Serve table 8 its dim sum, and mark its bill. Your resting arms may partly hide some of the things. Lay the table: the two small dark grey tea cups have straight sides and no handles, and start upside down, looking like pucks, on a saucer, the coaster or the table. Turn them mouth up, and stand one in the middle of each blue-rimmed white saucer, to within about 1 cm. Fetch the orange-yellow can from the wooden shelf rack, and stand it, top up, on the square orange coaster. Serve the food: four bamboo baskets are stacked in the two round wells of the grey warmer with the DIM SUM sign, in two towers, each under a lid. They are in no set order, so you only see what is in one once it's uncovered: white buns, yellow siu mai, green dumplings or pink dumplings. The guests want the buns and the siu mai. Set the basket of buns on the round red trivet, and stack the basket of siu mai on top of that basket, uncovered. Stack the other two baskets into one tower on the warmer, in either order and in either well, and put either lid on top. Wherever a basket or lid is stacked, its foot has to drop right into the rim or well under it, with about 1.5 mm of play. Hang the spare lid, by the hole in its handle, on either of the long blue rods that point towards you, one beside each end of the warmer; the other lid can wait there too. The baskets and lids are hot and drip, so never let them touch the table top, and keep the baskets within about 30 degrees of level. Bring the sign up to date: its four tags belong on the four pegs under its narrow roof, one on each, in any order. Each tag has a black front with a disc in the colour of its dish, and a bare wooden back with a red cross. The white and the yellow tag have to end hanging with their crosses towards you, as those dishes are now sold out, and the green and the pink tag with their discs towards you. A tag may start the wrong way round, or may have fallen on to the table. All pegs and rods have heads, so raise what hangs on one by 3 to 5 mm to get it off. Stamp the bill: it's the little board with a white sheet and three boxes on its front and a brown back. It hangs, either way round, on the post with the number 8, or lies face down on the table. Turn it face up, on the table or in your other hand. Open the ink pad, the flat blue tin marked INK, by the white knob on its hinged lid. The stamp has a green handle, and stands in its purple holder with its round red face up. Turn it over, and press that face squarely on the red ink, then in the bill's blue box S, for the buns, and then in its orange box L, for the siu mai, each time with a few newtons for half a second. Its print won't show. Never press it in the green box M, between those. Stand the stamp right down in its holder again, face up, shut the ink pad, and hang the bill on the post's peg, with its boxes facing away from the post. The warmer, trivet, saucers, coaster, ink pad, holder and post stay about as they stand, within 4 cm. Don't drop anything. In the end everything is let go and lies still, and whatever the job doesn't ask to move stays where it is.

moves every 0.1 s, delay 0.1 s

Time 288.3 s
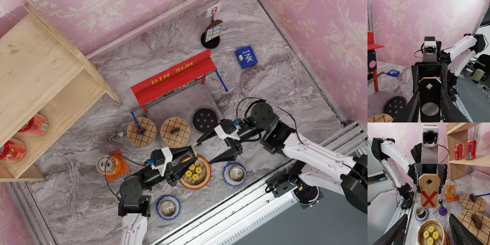C580 R515726266412506453456525586069 L509718265588493547544474414033

R499506500
R500506501
R499506501
R499505500
